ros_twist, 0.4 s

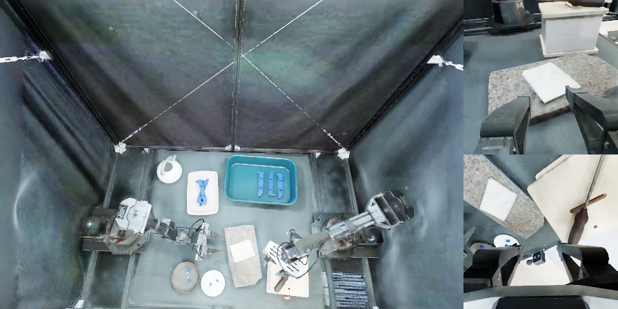R -155 -153 180, -21 26 -94, -61 -79 -9, 46. L -60 34 70, -14 -97 -18, -99 14 0, 34. Camera -219 19 1258, 45 -1 -89, 2 -100 2

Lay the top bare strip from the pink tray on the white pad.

right_twist: {linear: {x: -0.083, y: -0.071, z: 0.011}, angular: {x: -0.03, y: 0.18, z: -0.15}}
right_gripper: {position: 0.046}
left_twist: {linear: {x: 0.000, y: 0.000, z: 0.000}, angular: {x: 0.00, y: 0.00, z: 0.00}}
left_gripper: {position: 0.034}
